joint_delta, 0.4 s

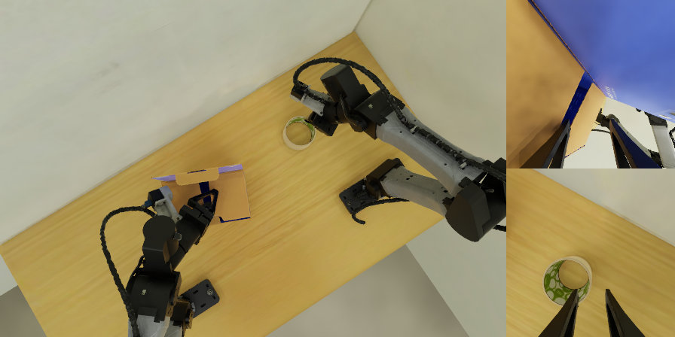R joints 6 67 39 -38 -10 -21, 254 -253 96, 38 22 -90, 49 -87 0, 37. L joints -38 54 35 -20 21 -73, 194 81 178, 34 -73 -59, 24 -53 81, 54. Camera 128 7 949, 10 -6 -99, -53 -85 0

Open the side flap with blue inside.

R500500500500500500501 L461443532460476448501
